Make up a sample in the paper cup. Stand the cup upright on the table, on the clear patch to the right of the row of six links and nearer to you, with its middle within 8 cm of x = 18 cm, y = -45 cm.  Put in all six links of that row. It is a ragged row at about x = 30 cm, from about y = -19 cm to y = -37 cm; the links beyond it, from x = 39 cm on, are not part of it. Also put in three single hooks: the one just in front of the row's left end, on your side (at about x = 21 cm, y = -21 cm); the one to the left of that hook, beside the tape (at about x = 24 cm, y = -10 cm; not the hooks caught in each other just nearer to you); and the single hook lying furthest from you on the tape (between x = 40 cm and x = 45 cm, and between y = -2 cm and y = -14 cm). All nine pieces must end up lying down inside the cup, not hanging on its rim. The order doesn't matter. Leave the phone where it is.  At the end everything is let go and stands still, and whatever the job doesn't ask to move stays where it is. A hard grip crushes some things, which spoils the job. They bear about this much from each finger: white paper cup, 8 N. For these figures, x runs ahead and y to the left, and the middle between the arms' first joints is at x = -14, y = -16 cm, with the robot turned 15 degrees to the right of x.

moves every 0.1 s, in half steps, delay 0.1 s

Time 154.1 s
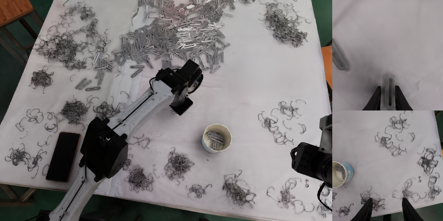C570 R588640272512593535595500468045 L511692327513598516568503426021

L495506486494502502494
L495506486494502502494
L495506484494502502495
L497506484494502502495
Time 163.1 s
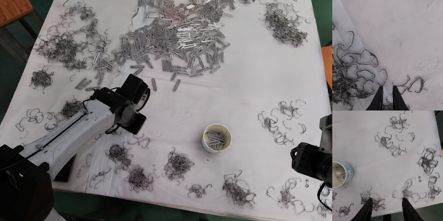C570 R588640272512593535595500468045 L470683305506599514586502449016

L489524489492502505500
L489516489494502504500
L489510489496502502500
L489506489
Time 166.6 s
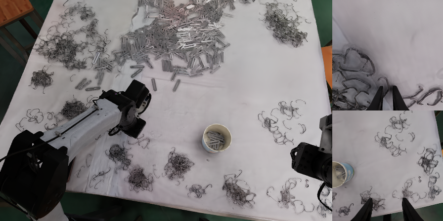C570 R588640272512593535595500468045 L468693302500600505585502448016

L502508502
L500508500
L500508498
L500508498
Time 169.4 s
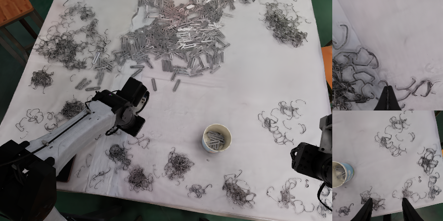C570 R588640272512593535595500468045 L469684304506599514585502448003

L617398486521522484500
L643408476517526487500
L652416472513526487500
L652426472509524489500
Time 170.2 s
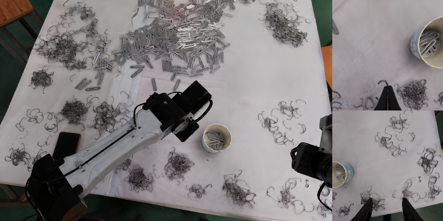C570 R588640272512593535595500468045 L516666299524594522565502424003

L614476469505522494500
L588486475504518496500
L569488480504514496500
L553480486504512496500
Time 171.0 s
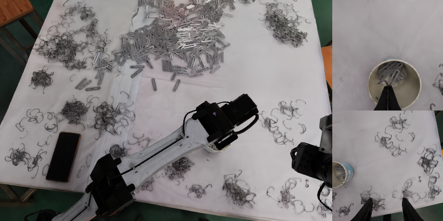C570 R588640272512593535595500468045 L543670295530593520552502415003

L515466489504506494500
L509466491504504496500
L509464491504504496500
L507462491504504494500
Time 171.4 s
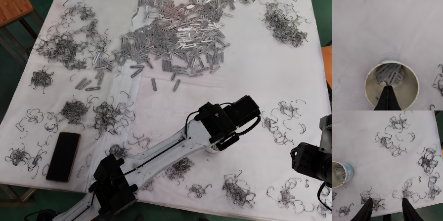C570 R588640272512593535595500468045 L544671295530593520551502414003

L505462492504504496500
L505464490504504496500
L505464490504502494500
L505466492504502494500
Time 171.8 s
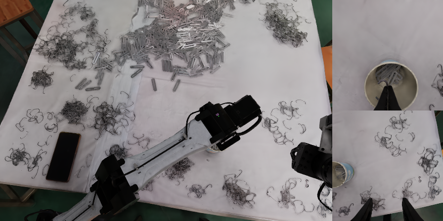C570 R588640272512593535595500468045 L544670295530593520551502414003

L502470496504502496500
L500470500
L498470502
L500470502504500494500
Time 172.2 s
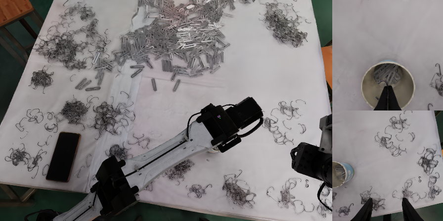C570 R588640272512593535595500468045 L545670293530593520550502413003

L500472502504500494500
L500480502
hold
L500514502
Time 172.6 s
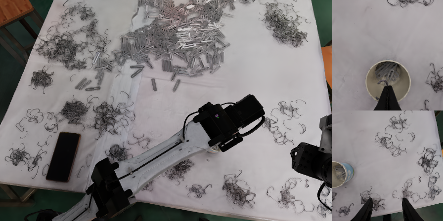C570 R588640272512593535595500468045 L545664293533592522550502413003

L500522502
L500518502
L502514502
L502514502
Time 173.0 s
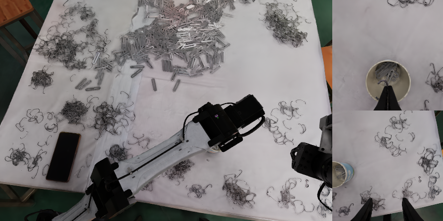C570 R588640272512593535595500468045 L545665293533592522549502413003

L500514500
L500514500
L500514500
L500512500
L500512500
L500534500496498506500
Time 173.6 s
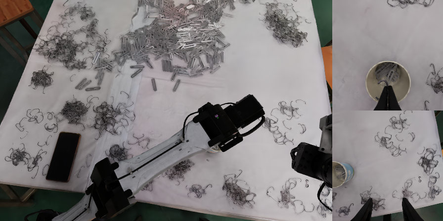C570 R588640272512593535595500468045 L545665294533592522549502413003

L500552500495500510500
L498568500493500513500
L498574502493498513500
L500556502495498508500
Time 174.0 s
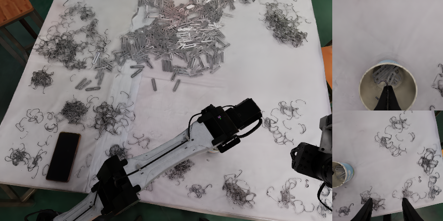C570 R588640272512593535595500468045 L545673293529594519549502413003

L502542502496500506500
L504524502
L504512504500500500500
L506498504500500498514
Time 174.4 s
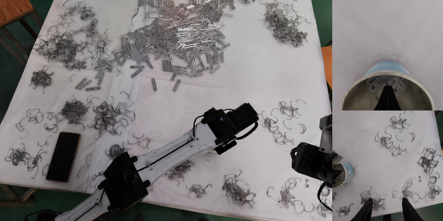C570 R588640272512593535595500468045 L544683293523596516549502413003

L504494504500500498510
L504494502500500500505
L502492500
L500492498
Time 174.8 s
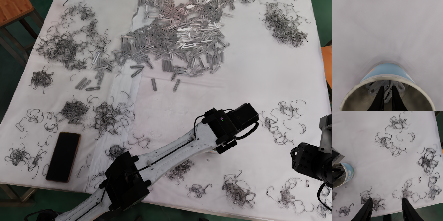C570 R588640272512593535595500468045 L545684293524596516549502413013

L496492498
L496494498
L498472498502500496500
L502452500505500492500
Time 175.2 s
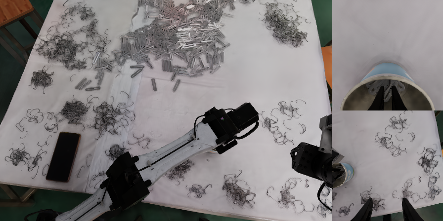C570 R588640272512593535595500468045 L545683293523596516549502413013

L500414498509500485500
L498370498512500479500
L481338489511500481533
L464328479509500485533
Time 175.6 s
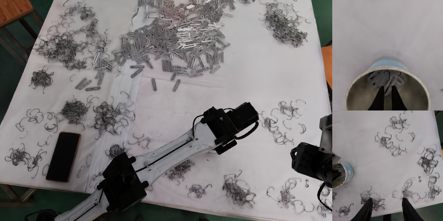C570 R588640272512593535595500468045 L543678293524596516549502413020

L443354468504500496518
L435384461498500502500
L439414465496498506500
L445434468496500506500
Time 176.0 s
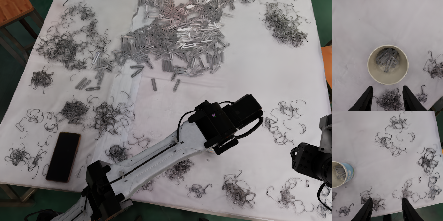C570 R588640272512593535595500468045 L537659289527595518549502413045

L458446475496500504500
L464446481
L475446484502500498500
L481444488
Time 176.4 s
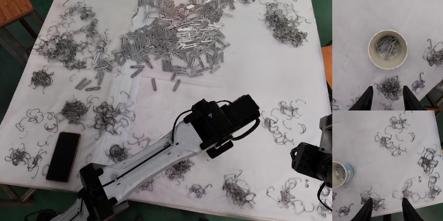C570 R588640272512593535595500468045 L532657286521597515549502413045

L485450491504500494500
L490454495504498494500
L492454497503500492500
L494454496505500492500
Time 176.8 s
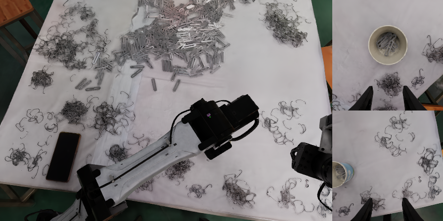C570 R588640272512593535595500468045 L530656285520597514549502413045

L496458496503500492500
L496460496503500492500
L496462498504500494500
L498470498504500494500
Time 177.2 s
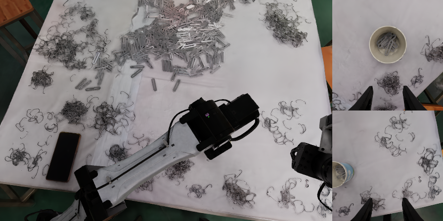C570 R588640272512593535595500468045 L530654285521597514549502413045

L500484498
hold
L500512500
L502518502
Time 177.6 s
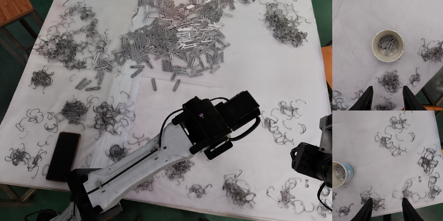C570 R588640272512593535595500468045 L530648285525595517549502413045

L502516502
L504512502
L504512502
L504510502
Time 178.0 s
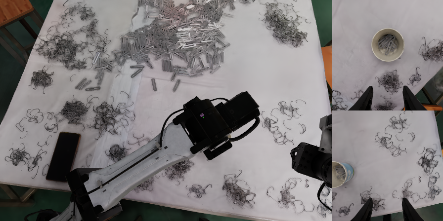C570 R588640272512593535595500468045 L529649284524596516549502413045

L502510502
L502510502
L502510500
L502506500
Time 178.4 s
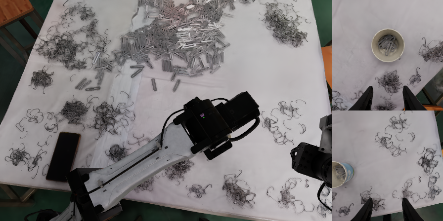C570 R588640272512593535595500468045 L530649285524596516549502413045

L500506500
L500506502
L500506502
L500506500
L500504500
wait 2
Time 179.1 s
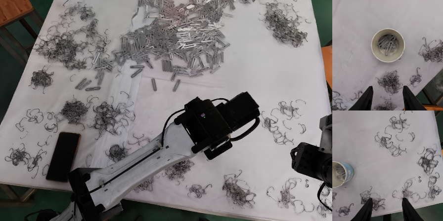C570 R588640272512593535595500468045 L530650285524596516549502413045

hold
hold
hold
hold
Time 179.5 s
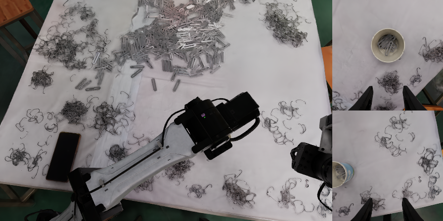C570 R588640272512593535595500468045 L530650285524596516549502413045

hold
hold
hold
hold
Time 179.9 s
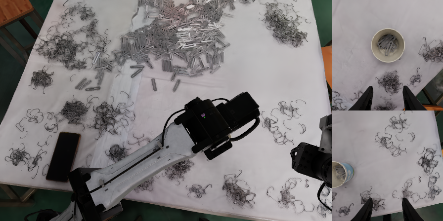C570 R588640272512593535595500468045 L530650285524596516549502413045

hold
hold
hold
hold
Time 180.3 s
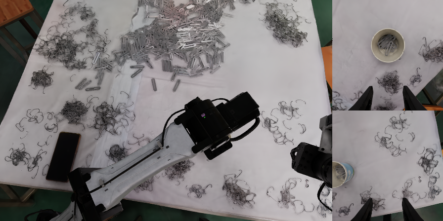C570 R588640272512593535595500468045 L530650285524596516549502413045

done
